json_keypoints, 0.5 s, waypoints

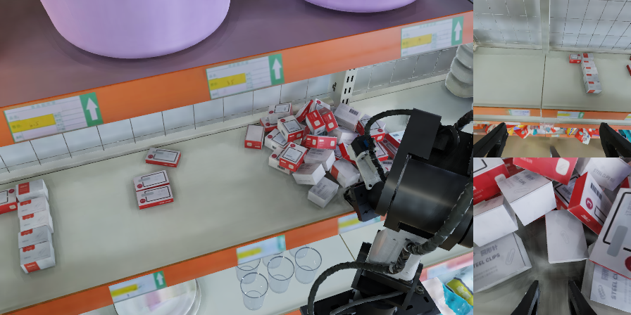R 222 -406 15, 70 7 -71, 9 -100 -1, 31. L 109 354 239, 85 0 -53, 2 -100 4, 93. Camera -244 3 737, 64 -22 -73, -33 -94 0
{"right": {"points": [137.2, -413.9, 99.9, 219.3, -380.4, 15.2, 223.8, -430.9, 14.7]}, "left": {"points": [7.3, 354.1, 301.9, 110.6, 297.5, 240.9, 107.9, 410.6, 236.4]}}

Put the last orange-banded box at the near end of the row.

{"right": {"points": [140.3, -415.1, 101.8, 222.9, -382.9, 17.1, 227.0, -432.7, 17.0]}, "left": {"points": [7.3, 354.2, 301.9, 110.6, 297.6, 240.9, 107.9, 410.7, 236.4]}}
